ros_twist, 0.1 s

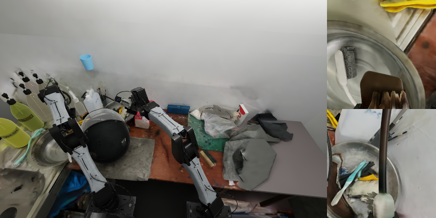R 475 254 208, 50 72 -48, 81 -19 55, 17. L 351 566 146, 3 14 -99, 45 -88 -11, 40. Camera -119 0 837, 68 3 -73, 8 -100 3

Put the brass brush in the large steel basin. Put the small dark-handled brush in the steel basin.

right_twist: {linear: {x: 0.000, y: 0.000, z: 0.000}, angular: {x: 0.00, y: 0.00, z: 0.00}}
right_gripper: {position: 0.000}
left_twist: {linear: {x: -0.064, y: 0.015, z: -0.135}, angular: {x: -0.16, y: 0.15, z: 0.45}}
left_gripper: {position: 0.000}
